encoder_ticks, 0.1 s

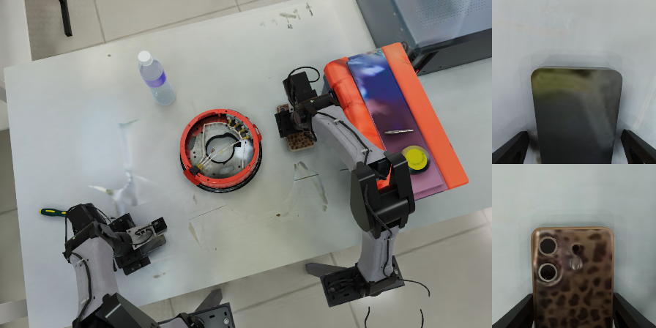R joints 7 123 92 -43 4 7, 467 -183 22, 27 -4 -96, -3 -100 3, 74. L joints 25 98 55 -50 9 102, 249 321 15, 2 -16 -99, -98 -21 2, 92. Camera 153 49 949, 24 -7 -97, -26 -97 0
2127,3448,3093,1561,2097,2130,74,2329,3158,2679,1479,2156,3213,92

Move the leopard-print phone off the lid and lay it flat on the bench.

2137,3458,3095,1625,2089,2130,33,2329,3158,2679,1480,2156,3213,92
